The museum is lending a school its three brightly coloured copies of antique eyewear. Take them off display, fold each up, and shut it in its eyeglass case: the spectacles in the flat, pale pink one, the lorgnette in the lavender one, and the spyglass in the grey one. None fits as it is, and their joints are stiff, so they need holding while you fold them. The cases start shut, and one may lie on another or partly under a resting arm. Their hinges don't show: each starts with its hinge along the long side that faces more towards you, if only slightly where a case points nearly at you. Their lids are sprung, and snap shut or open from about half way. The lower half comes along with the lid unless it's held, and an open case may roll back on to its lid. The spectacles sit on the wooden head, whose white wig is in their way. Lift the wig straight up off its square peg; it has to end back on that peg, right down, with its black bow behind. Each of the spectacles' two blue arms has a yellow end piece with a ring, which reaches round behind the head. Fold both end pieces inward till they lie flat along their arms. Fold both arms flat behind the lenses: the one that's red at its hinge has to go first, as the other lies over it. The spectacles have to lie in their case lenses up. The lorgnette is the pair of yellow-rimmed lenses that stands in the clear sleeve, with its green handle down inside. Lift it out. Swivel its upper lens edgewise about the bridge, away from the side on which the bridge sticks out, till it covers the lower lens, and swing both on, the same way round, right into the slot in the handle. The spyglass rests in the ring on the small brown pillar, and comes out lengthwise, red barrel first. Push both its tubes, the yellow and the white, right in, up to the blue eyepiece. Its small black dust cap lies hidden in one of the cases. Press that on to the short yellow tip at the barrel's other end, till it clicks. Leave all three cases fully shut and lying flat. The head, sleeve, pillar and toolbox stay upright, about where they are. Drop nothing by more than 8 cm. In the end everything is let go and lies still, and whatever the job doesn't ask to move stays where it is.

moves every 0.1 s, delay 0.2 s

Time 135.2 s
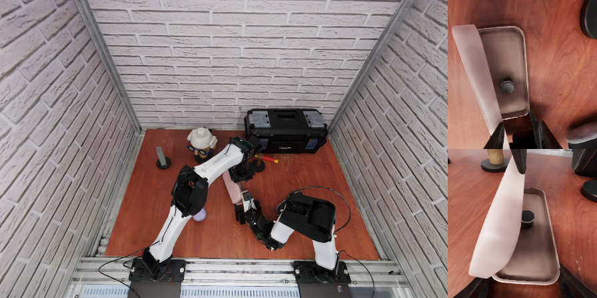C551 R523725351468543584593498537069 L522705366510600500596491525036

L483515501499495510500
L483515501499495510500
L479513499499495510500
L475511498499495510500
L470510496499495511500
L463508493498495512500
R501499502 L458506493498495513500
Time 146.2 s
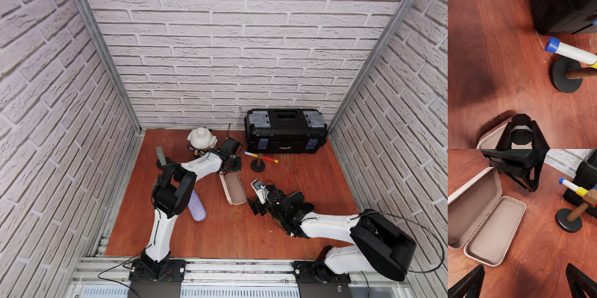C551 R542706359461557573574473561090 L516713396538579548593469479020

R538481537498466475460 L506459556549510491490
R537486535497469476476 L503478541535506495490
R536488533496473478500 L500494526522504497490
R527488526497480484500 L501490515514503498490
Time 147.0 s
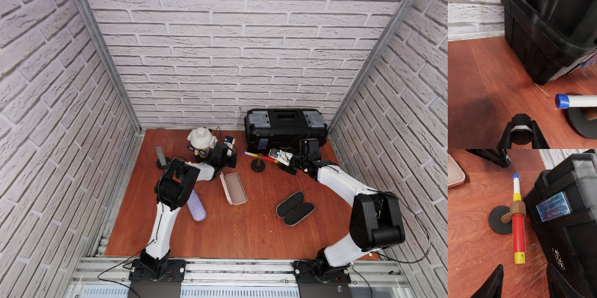C551 R566691390462569562534448579048 L516713412549550572587479456020

R498499494497497500500 L502482507507501496490
R499498496498498501500 L501484506506500497490
R499497497498498501500 L500489504504500498490
R499496498 L500492502
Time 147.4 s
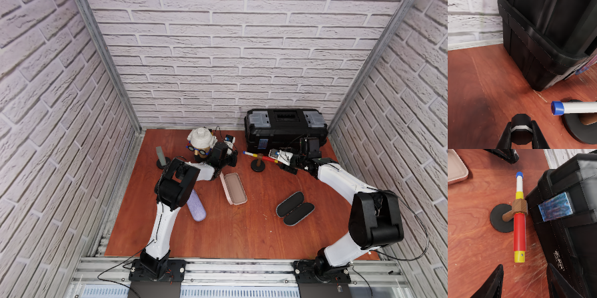C551 R566692389461570559531449580048 L516710413550546574586479454020

R500496499 L501495501
L500497500
L500498500
L500498500
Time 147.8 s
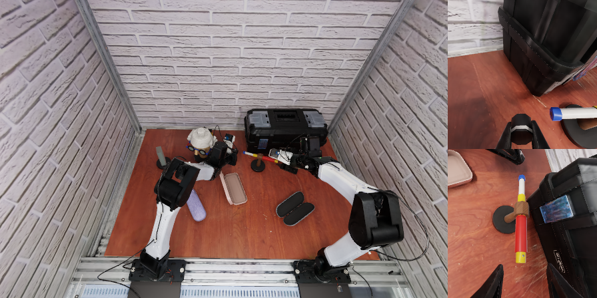C551 R565691388459571558530451582048 L517709414551543575586479454020

hold
hold
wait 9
L500498500
L500497500
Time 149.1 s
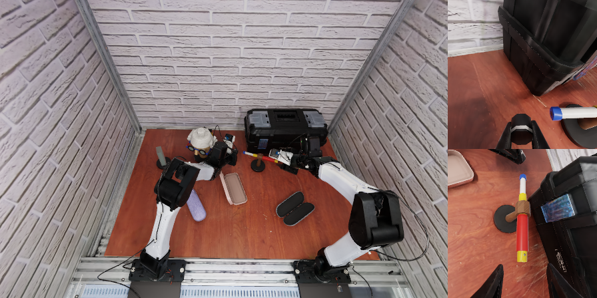C551 R566691388459571557530451582048 L516709414550544574586479454020

L500497500
R495510508 L506502505
R490521515501501500500 L512506509501501499490
R486529519 L517508510
R485533520 L519514509
R486525517 L515522503498501501490
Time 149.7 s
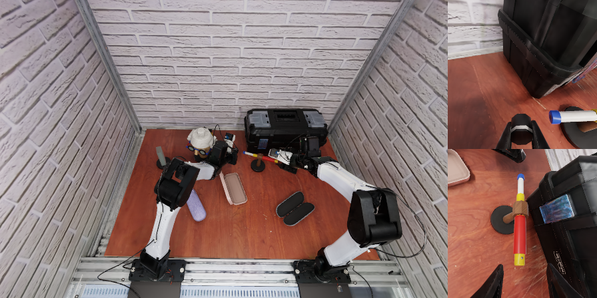C551 R565693390459570558530450581048 L517707416551542575586479454020

R489518517501503500500 L514523499497501501490
R492510514502503500500 L510520499
R493507512502503500500 L507517501
R495505507 L505517501
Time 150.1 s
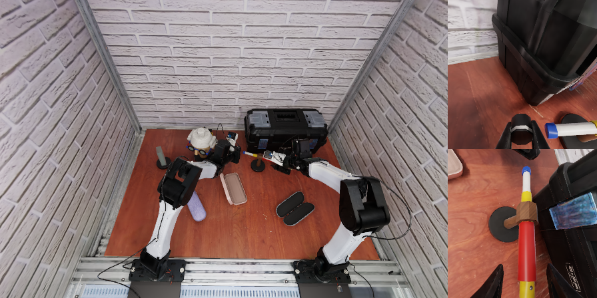C551 R561702395460571558530451582048 L521707417552541575585479452020

R496505505 L504518500
R496506503 L504519500
R496506502 L504516500
R496506502 L503509500
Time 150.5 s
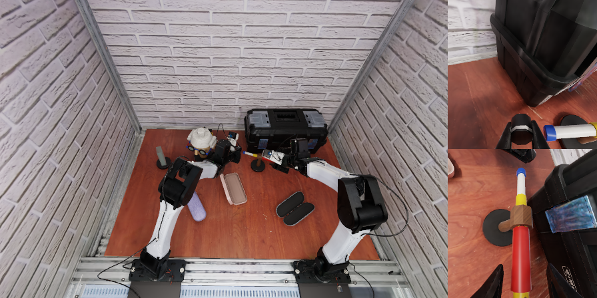C551 R561702396460570559531450581048 L521708417552541574585479452020

R496507501 L502501501
R497506501 L500496502
R499503501 L500496501
L499498500
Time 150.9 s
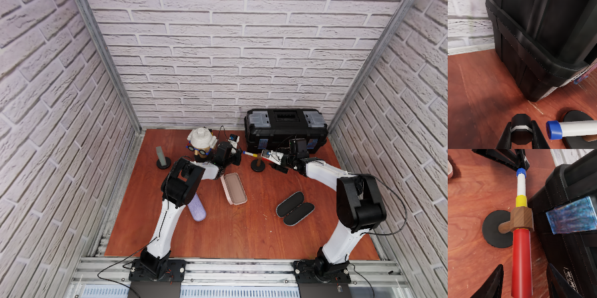C551 R560703397460570559531450581048 L522712417552543573585479452020

hold
hold
hold
R500500499500499500460
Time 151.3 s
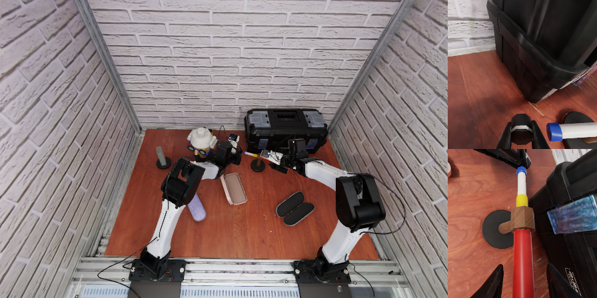C551 R560703397461571559532450580048 L522712417552543574585478452020

R500500499500499500460
R500500499500499500481
R500500499500499500489
R500500500500499500489 L507497496
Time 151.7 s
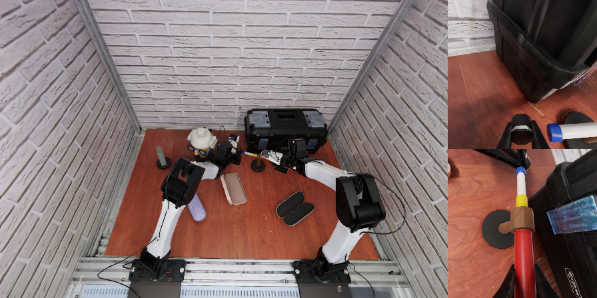C551 R560703397461571559532450580019 L522712417552543574585478452020

R500500500500499500489 L514495492
L520494489
L523492487
L522491488
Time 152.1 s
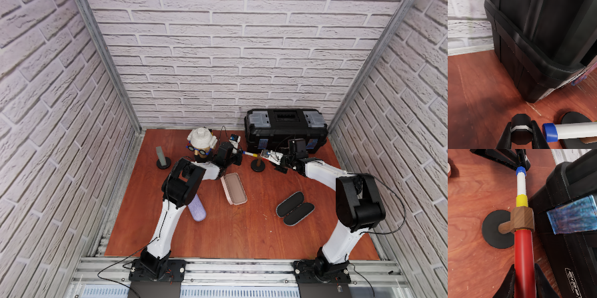C551 R560703397461571559532450580019 L525712415551543574586479453020

L524489487
L527487486
L529485485
L527485486
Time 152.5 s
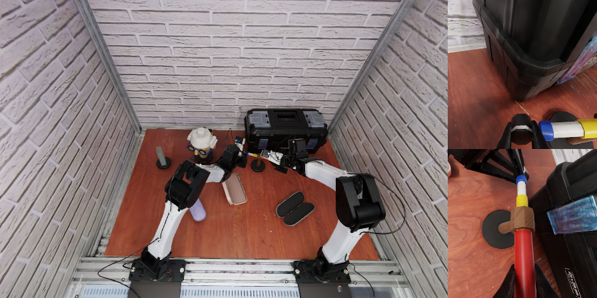C551 R560703397461571559532450581019 L529712413550544575587480454020

L525486487
L520487490
L518487490500503498490
L517487491500504498490
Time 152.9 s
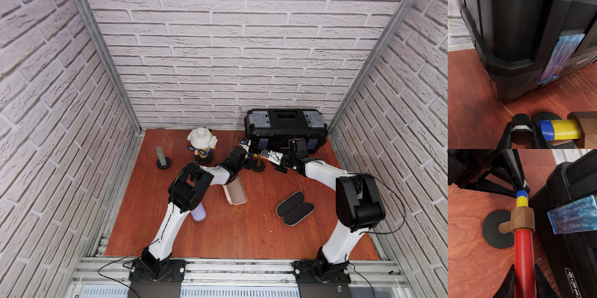C551 R560703397461571559532450581019 L535710410548544576587480456020

L515488492500504498490
L514488493500504498490
L514488493500504498490
L500488493500505498490
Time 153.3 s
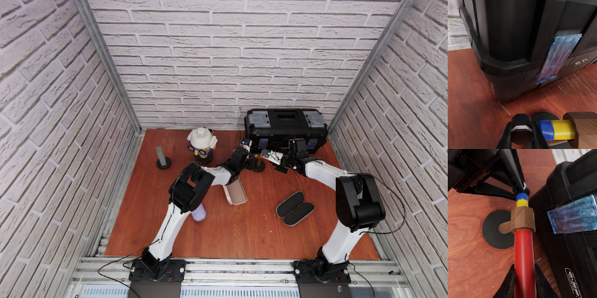C551 R560703397461571559532450581019 L536710409548544576588480456020

L486487493500505498490
R499500499500500500534 L472479484501505499490
R499499499500500500534 L459469479502504500490
R500500499500500500523 L450457472505501504490
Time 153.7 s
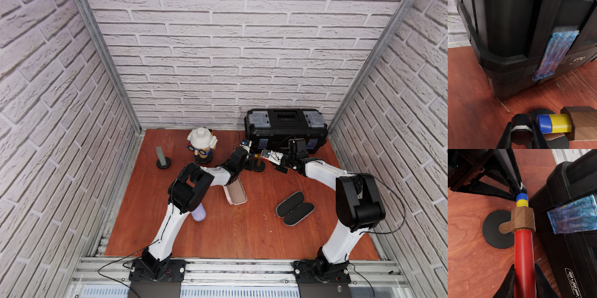C551 R560703397460571559532450581029 L534711406551546573586478454019

R500500500 L448450466508500508490
R500498499499507489500 L451450456511500514490
R499496498499513478500 L452457451512499520490
R499495497498518469500 L455467449515498527490
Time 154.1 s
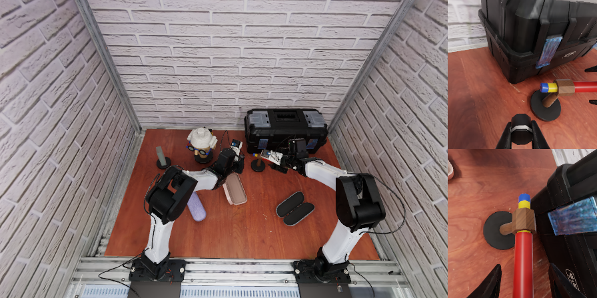C551 R560703397461571559531450581052 L520695394550544575586484452019

R505497496497523465500 L460475448517497533490
R516502497497527463500 L472484452520496538490
R523510496496530463500 L478488459522495541490
R525515494495531463500 L488495469523494543490
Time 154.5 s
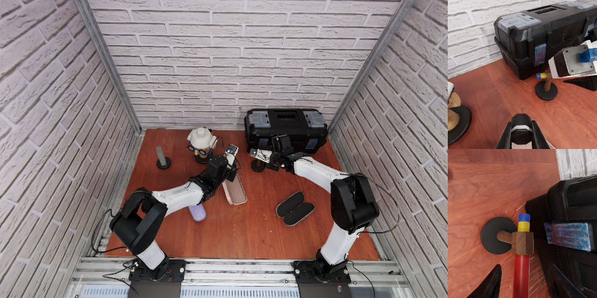C551 R552699398483576563525442577052 L511682379543540581586509450019

R525513493496531463500 L492499476524494543490
R525509494497529466500 L499500483525493543490
R526506493498526468500 L504499487526494542490
R529505492499521474500 L511500491526493541490
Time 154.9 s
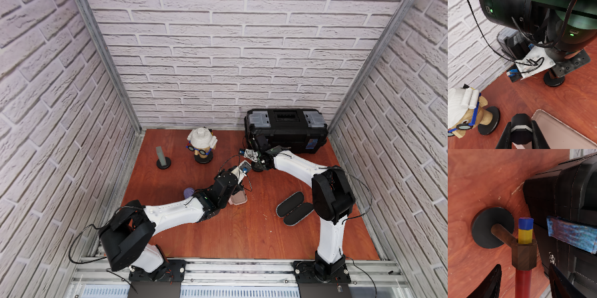C551 R550703400525577559523436573052 L514678364530531590571555457019

R530504492499516479500 L514501493526494541490
R527501492500511485500 L516499495526494540490
R522499495500507489500 L518494496527494539490
R517497496501505492500 L520493497525495535490
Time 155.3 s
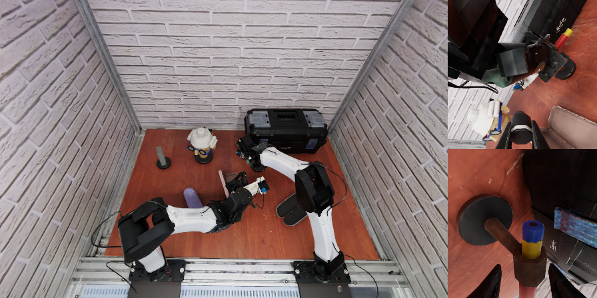C551 R553706400544572553522433571052 L522680360522520595546584472019

R515497497501504493500 L521493497523496531490
R514498497501504493500 L516497499517497523490
R514498497500504493500 L511502500511497516490
R516498496500504494480 L503501502506497509490
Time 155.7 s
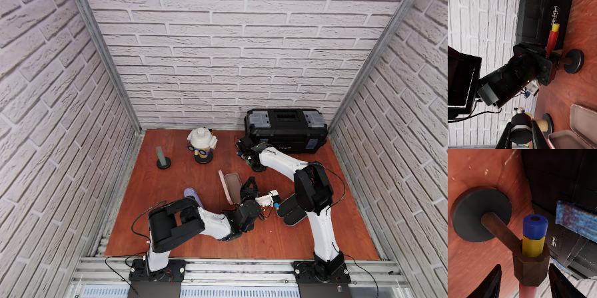C551 R554705400547571553522433571052 L531682357519505598511599492019

R515498495500503495480 L499499503504497504490
R511499496500502496489 L497499503502498502490
R510500496500502497500 L497502503
R509499496500502497500 L498504503
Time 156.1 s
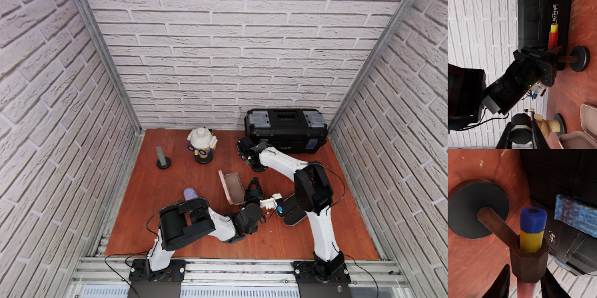C551 R556705399550569552521432570033 L533682356518500598502600500019

R508500496500501497500 L498504503
R508500496500501497500 L498505503
R508500496 L499504502
R506497498 L499502501
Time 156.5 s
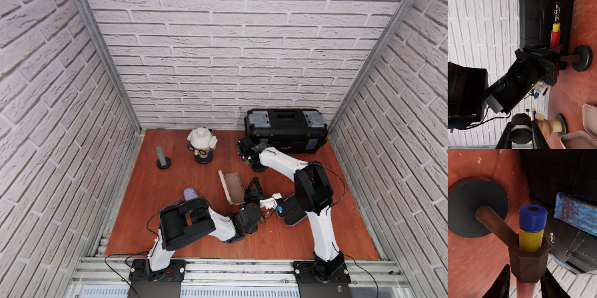C551 R556705399551569552521432570033 L533682357518499598501600500020

R504495500
R502495500
R500495500
R499494500
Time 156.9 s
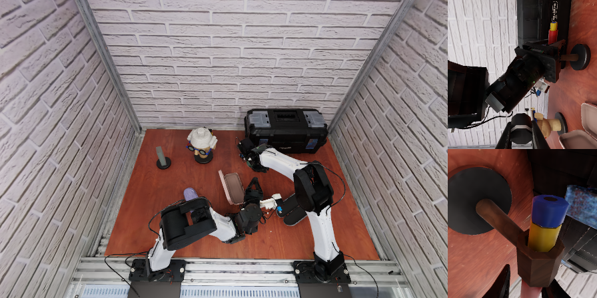C551 R558706398553568551520432570033 L533683357517500599500600500020

R499495501
R499496501
R499498501
R499499500
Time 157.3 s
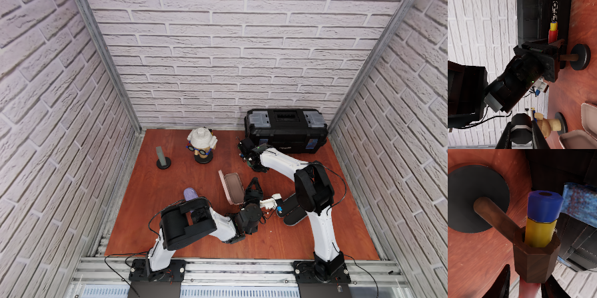C551 R558705398553567551520431570033 L533683357517500599500600500020

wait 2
R499500500500500500495
R499500500500500500495
R499500500500500500495
R499500500500500500495
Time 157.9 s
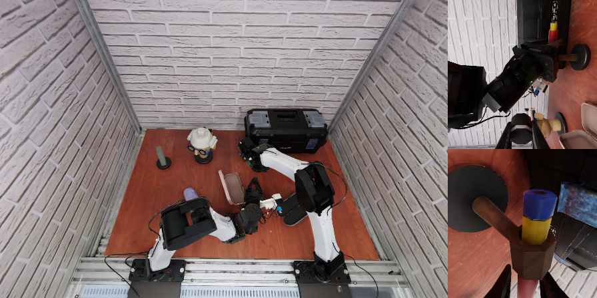C551 R558705398553567552520431570028 L533683357517500599500600500020

R500500500500500500495
R500500501500500500495
R500500500499500501495
R499501500499500501495
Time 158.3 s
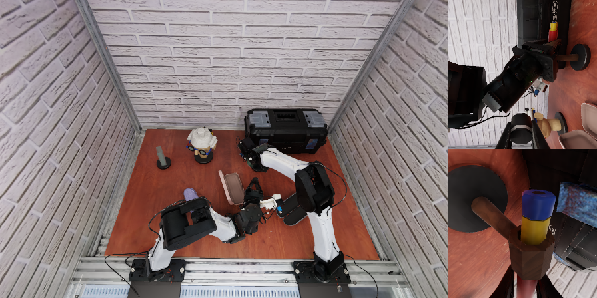C551 R558705398553567552520431569023 L533683357517500599500600500020

R499501499499500501495
R499502499498500501495
R499502499498500501495
R499502499499500501509
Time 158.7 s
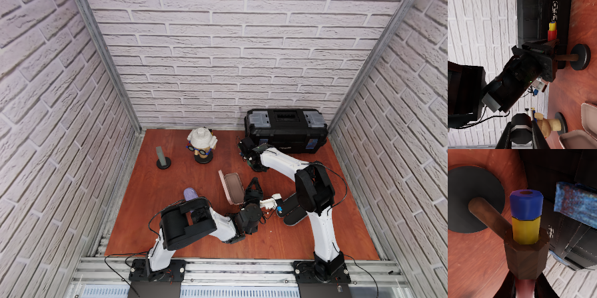C551 R558704399553567552520430569019 L533683357517500599500600500020

R499502499
R499502500
hold
hold
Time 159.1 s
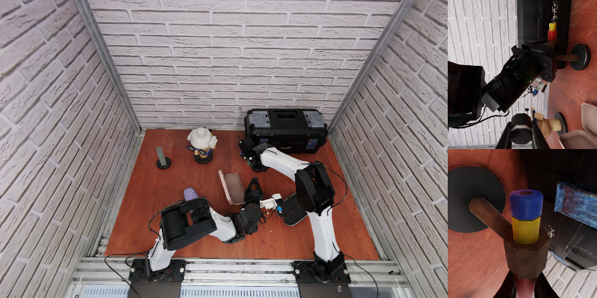C551 R558704399553567552521431569019 L533683357517500599500600500020

R505500497
R511499494
R515498491
R519497488
R520496489
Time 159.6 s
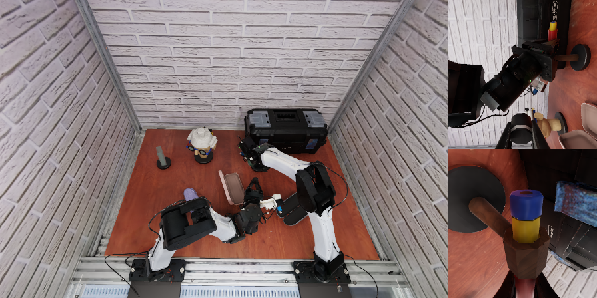C551 R560704398552568552522431569019 L533683357517500599500600500020

R519496489
R518496490
R518496490499498498500
R517496491499498498500
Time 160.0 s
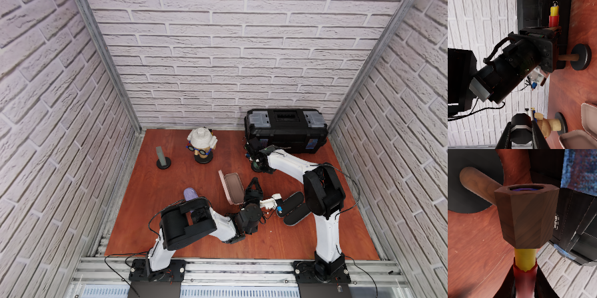C551 R565703394553568551523431569019 L533683357517500599500600500020

R516497492500498498500
R513497494500498498500
R510498495500498498500
R506497500
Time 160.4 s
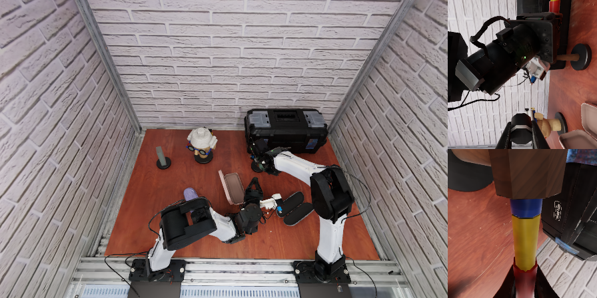C551 R570702391553569550522432570019 L533683357517500599500600500020

R504496501
R503496502503499499500
R503496502503499499500
R502496502
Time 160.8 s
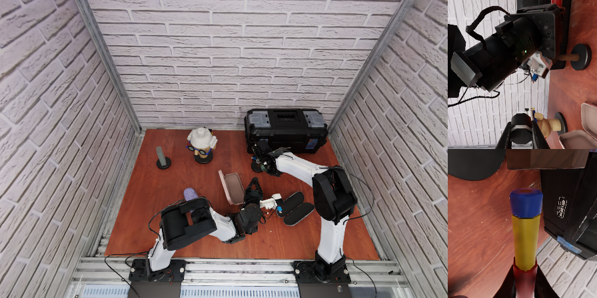C551 R572703390553569549521433571019 L533683357517500599501600500020

R502496502
R502495502
R502496502
R502498501
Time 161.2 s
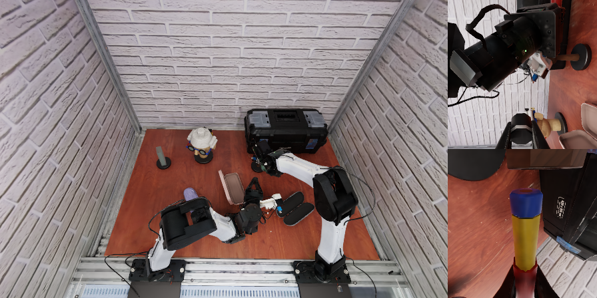C551 R572702390552569551521432570019 L533683357517500599501600500020

R503499501
R502500500
R502499500
hold
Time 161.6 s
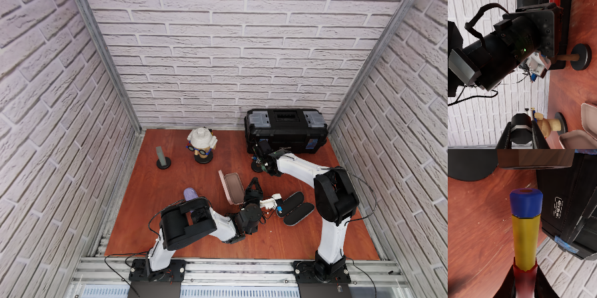C551 R572702391552568551521431570019 L533683357517500599501600500020

hold
hold
hold
R496491480490511513490
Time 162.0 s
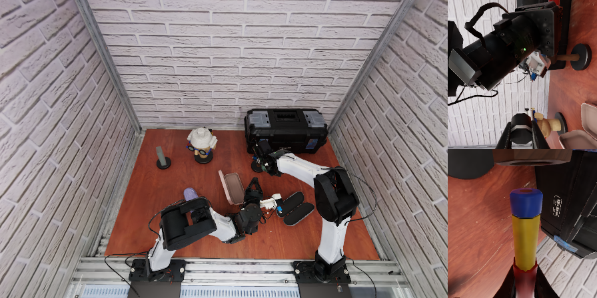C551 R572702391553567552520431569019 L533683357517500599501600500020

R492481461480521526490
R479473465479528537490
R469477470480530541490
R462493473478529541490
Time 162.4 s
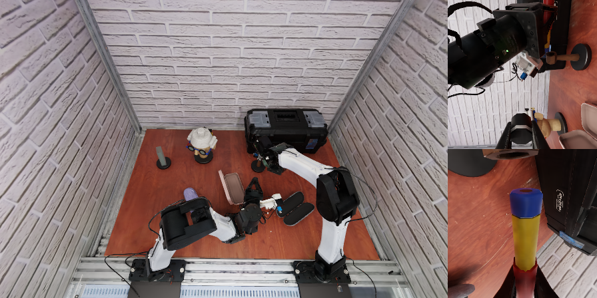C551 R571696388548576543535438570018 L533683357517500599501600500020

R457509474474528540490
R455515477474527541490
R454511480476527542490
R454505483478527543490
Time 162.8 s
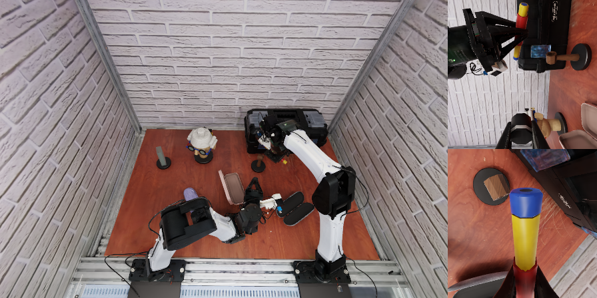C551 R562685388521594526572467561019 L533683357517500599501600500020

R453501488480527544490
R452501491480526545490
R452501494481525546490
R452499497482525546490
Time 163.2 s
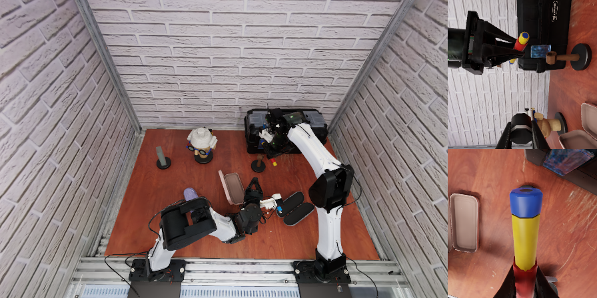C551 R553684386488599512591506541019 L533683357517500599501600500020

R453494497483524547490
R456483497487523545490
R459476497490521543490
R468479495492516533490
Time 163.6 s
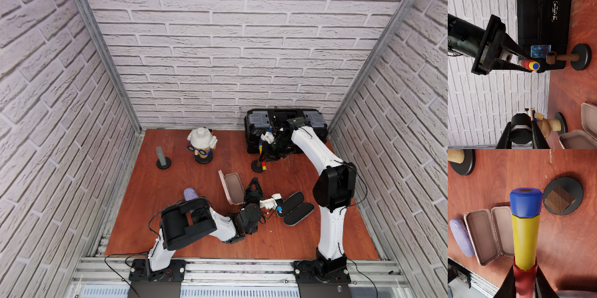C551 R544689384455589502589544511019 L533683357517500599501600500020

R477486494493510524490
R483490498495505516490
R487491499497502512490
R489490500498500509490
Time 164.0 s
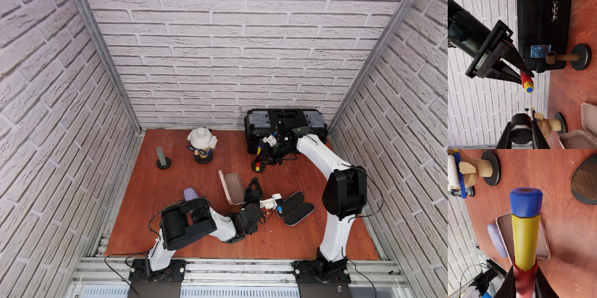C551 R538687381436577506576564492019 L533683357517500599501600500020

R491491499498499508490
R492491498498499507490
R492491498499499507490
R492492498499499506490
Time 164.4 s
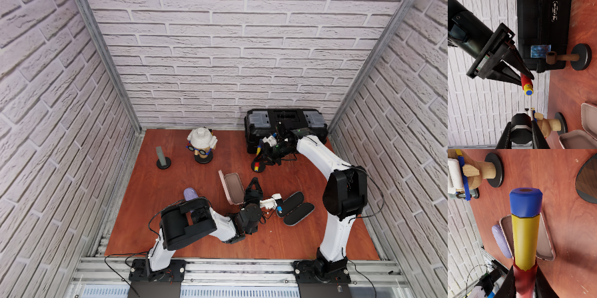C551 R537687381433574506574567490019 L533683357517500599501600500020

R494494499499499505490
R496496499500499503490
R498498500
hold
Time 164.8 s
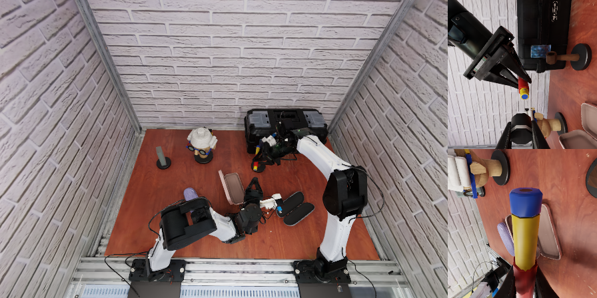C551 R536685381430571505570570489019 L533683357517500599501600500020

hold
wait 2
L499501510502504500490
L498503519504508500490
L499503524505510500490
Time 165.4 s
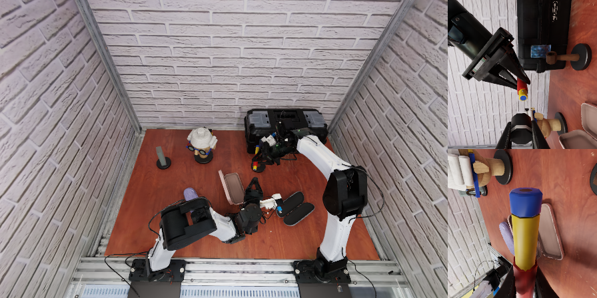C551 R535685381429570505569571490019 L533683357517500599501600500020

L501508521505511502490
L507511512503510504490
L510512506502509504490
L509511502501506504490
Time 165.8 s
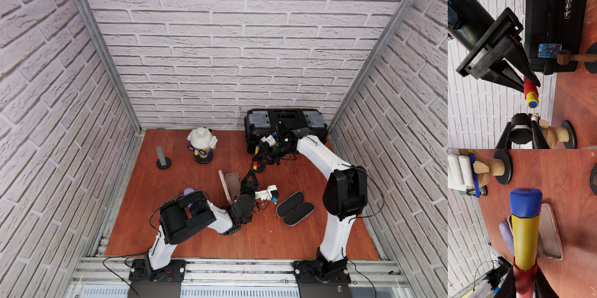C551 R535685381429570505569571490019 L530681366522494597504600505020

L508510502501505503490
L506509501500503503490
L505507500500502503490
L505507500500502503490
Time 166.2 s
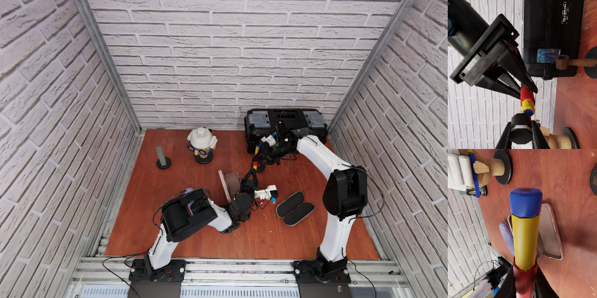C551 R535685381429570505569571490019 L531682367525494597503600505020

L505506500500502503490
L505507500500502503490
L504506500
L502506500
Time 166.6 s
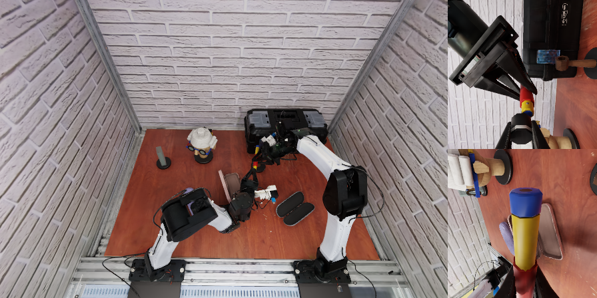C551 R535685381429570505569571490019 L532682367526494596503600505020

L501503499
hold
hold
hold
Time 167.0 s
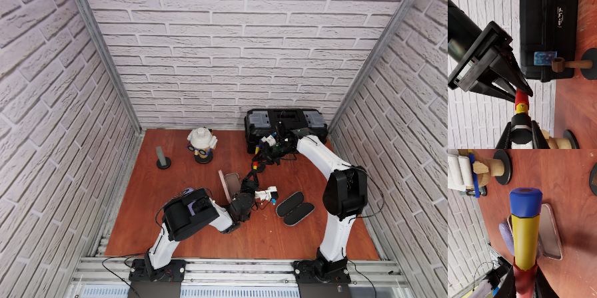C551 R535685381429570505570571490019 L533684367527495596501600505020

L501501500
L502501500
L502501500
hold
L501498501
L502497503
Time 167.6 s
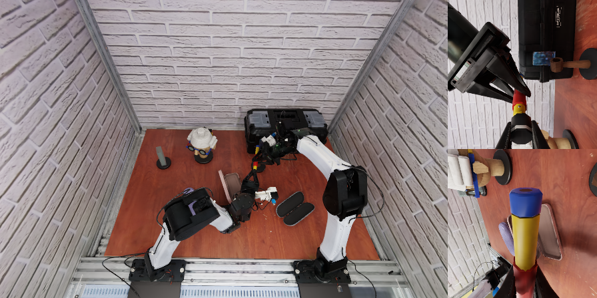C551 R535685381429570505570571490019 L533684367527495596500600505020

L502497505
L502498506
L500501506
L500501507
